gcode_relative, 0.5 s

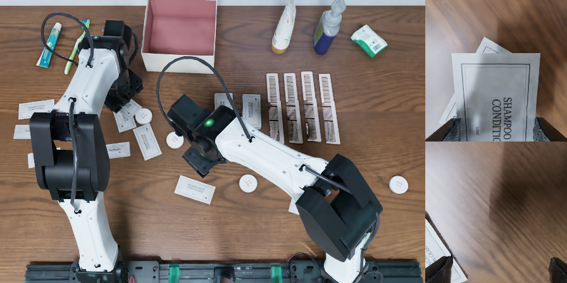R 276 39 66, 10 7 -99, 71 -70 3, 61. L 424 259 59, 4 14 -99, 77 -63 -6, 46. Camera 30 35 891, 32 -1 -95, 0 -100 1

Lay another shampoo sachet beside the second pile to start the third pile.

T1 G91 G1 X-48.4 Y17.9 Z-20.5 A0.3 B0.6 C17.5 S61.9
T2 G91 G1 X-4.7 Y-69.0 Z-0.1 A-0.2 B0.1 C-16.8 S40.7
